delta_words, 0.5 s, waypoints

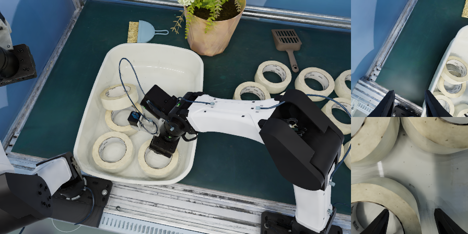R -42 718 305, -30 95 9, 33 1 94, 61. L -356 484 380, -14 87 47, 95 -1 31, 42. Camera 746, 0 88 47, 100 0 0

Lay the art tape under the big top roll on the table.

R up 1 tipaway 0 close 61 L right 0 close 1
